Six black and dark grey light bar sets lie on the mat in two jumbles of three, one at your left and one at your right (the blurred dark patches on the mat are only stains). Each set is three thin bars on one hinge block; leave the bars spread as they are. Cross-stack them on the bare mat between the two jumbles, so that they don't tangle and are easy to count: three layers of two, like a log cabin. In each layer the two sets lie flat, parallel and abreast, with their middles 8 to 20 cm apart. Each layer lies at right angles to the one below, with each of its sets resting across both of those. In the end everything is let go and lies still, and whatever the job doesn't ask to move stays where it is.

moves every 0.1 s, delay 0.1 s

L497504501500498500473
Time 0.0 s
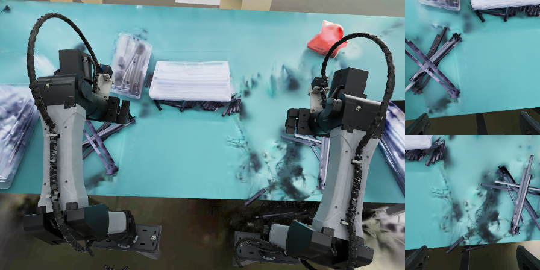C558 R577639346504588548600500491094 L440643354505590544600499491093

L494508502499497500473
L487517505498493500486
L480522509498490500500
L475528512498487500500
L473530514498486500500
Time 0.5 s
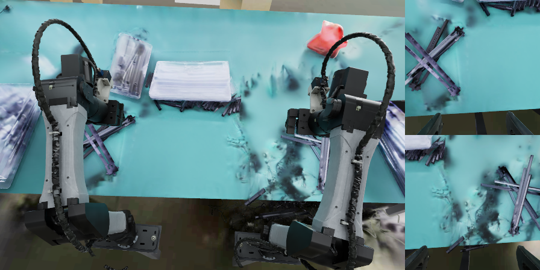C558 R577639346504588548600500491094 L437650355503592540600498496067

L472530516499485500500
L472530516499485500500
L471529516499485500500
L471530516499484500500
L471530516499484500500
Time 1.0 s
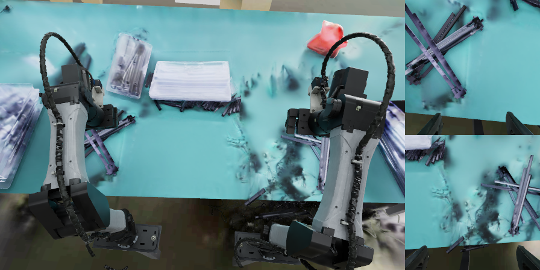C558 R577639346504588548600500491094 L428663358497594534599498514067

L471531515499484500500
L471531515499484500500
L471531515499484500500
L471531514499484500500
L470532514499484499500
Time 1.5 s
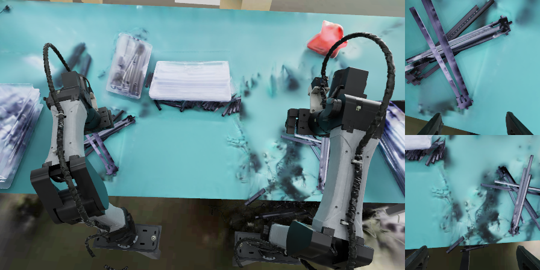C558 R577639346504588548600500491094 L418676363493596528595498532067

L470532513498484499500
L471531512498485499500
L479522509499489500500
L482518508500490500500
L483516507500491500500
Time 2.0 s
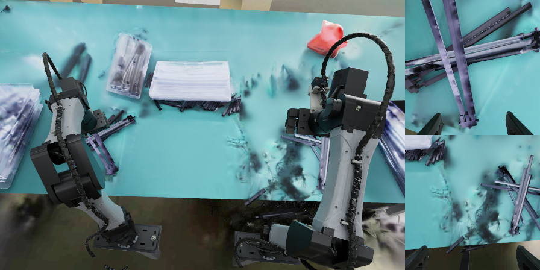C558 R577639346504588548600500491094 L410688367490597522588498547067

L483518506499491499500
L485516504498492499500
L487512504499493500500
L489508505500494501500
L489506505500494501500
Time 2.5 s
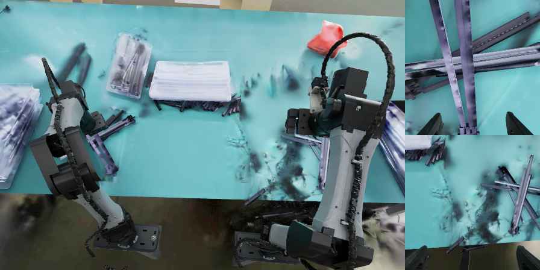C558 R577639346504588548600500491094 L406695369490598519584497554067

L488507504500495501500
L488506503500495500500
L488505504500495500500
L489505504500495500500
L492502505500496501500
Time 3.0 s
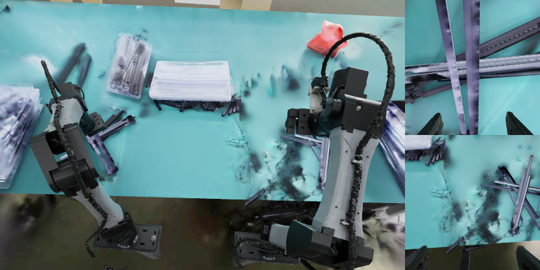C558 R577639346504588548600500491094 L404698369490598518581498558067

L493499505501497501500
L493497504
L493497504
L494497504
L494497504
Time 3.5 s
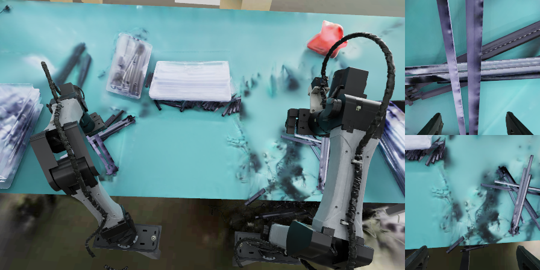C558 R577639346504588548600500491094 L404699370490598518580497559067

L495498503
L496500501
L498501499
hold
hold
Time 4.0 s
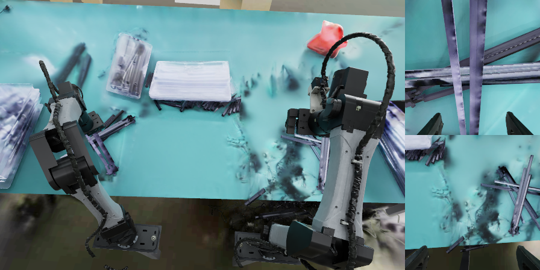C558 R577639346504588548600500491094 L402698370489598518580498561067

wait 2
L500508499499501499500
L500516498498501498500
L500523497497501498500
L500526495497501497500
L502525494497501497500
L503520494497501497500
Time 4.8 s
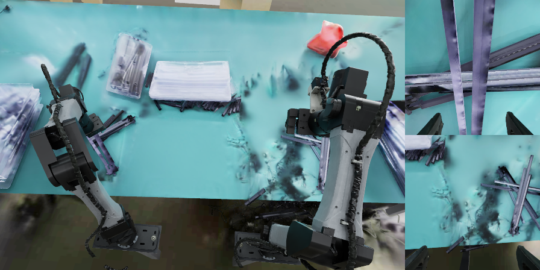C558 R577639346504588548600500491094 L401703370490598516579498561067

L504517495498502497500
L504515495498502497500
L505515494498502497500
L505516494497502497500
L506514494498503497500
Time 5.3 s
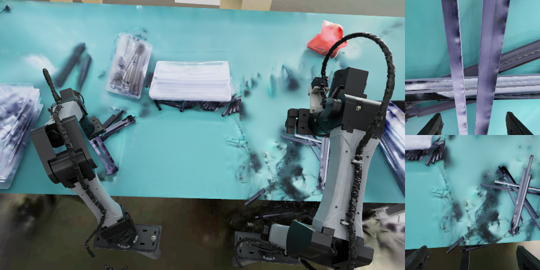C558 R577639346504588548600500491094 L400707370490598515578498562067

L506514494498503497500
L507513494498503497500
L507511495498502497500
L507510495498502497500
L507509494498502497500
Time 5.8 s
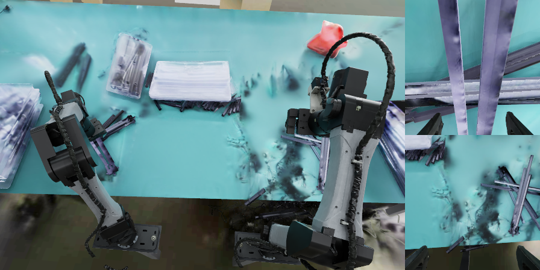C558 R577639346504588548600500491094 L400709370490599514578499562067

L507508494498502497500
L507507494498502497500
L507508494498502497500
L506506495498502497500
L505504497499502498500
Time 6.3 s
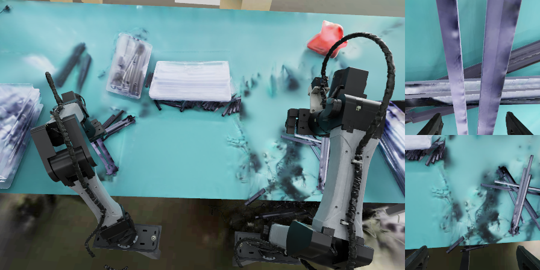C558 R577639346504588548600500491094 L401711369491599513579499562067

L503502498
L502500499
hold
L500498501
L500498501
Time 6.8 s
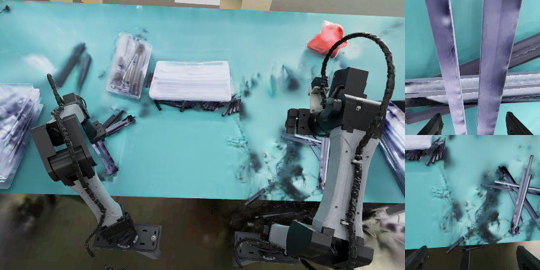C558 R577639346504588548600500491094 L402712368493599512580498561067

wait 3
L499498501
hold
hold
R500500500500500500468 L499498500500500500460
R500500500500500500468 L499498500500500500460
R500500500500500500482 L499498500500500500460
L499498501500500500460
L499498501500500501460
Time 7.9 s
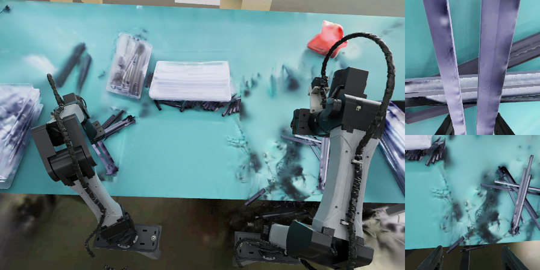C558 R577639346504588548600500491063 L402712368494599512580498561041

L499498501501500501460
R502503501 L499493501
R505506501499501500500 L499488502502500501490
R511513503498501500500 L499475502504500502490
R517519505497502500500 L499462502507500504490
R521523507496502501500 L508455502507502504490
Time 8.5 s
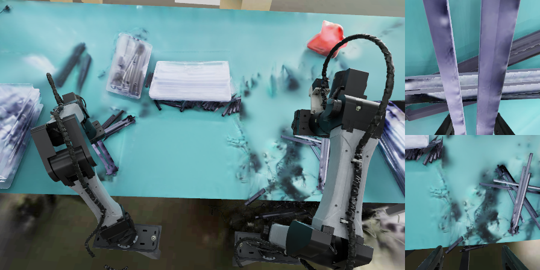C558 R579641346505588547599500490063 L402710368494599512580498561041

R521525509496501501500 L516454501506505503490
R520524510497500501500 L529467500503508501490
R519524509498500501500 L540480498500510499490
R519523509498500501500 L547490496498511498490
R520523510498500501500 L548496493497510497490
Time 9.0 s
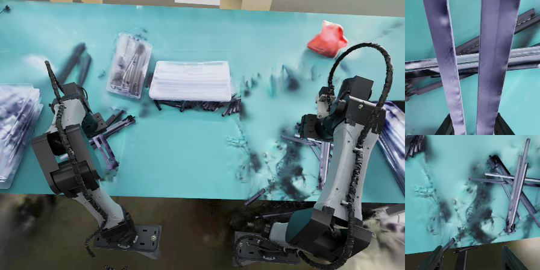C558 R588652347506591541599500485063 L409697369492598518584497554041

R520524510497500501500 L548500490497509497490
R520524510497500502500 L547501490497507497490
R520525509497500502500 L547500491498507498490
R520525508497500502500 L546499493499506498490
R519525508497500502500 L545499492499506498490
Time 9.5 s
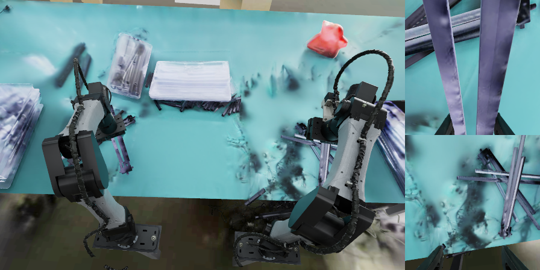C558 R597661350507593536598500481063 L427696367497599515591497540041

R519525508497500502500 L544499492498505498490
R519525508497500502500 L544500491498505498490
R520526507497500502500 L544501491497505498490
R520526507497501502500 L544501490497505498490
R520526507497501502500 L543500490497505498490
